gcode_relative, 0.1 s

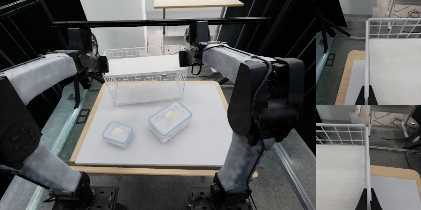R 538 -157 230, 80 8 -59, 11 -99 2, 5. L 487 237 232, 80 8 -60, 10 -100 0, 5. Camera -55 -34 585, 65 2 -76, 1 -100 -2

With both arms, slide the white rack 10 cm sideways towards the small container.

T1 G91 G1 X-0.9 Y2.5 Z0.0 A0.0 B0.0 C0.0 S0.0
T2 G91 G1 X0.3 Y2.7 Z0.0 A-0.1 B0.0 C-0.3 S0.0
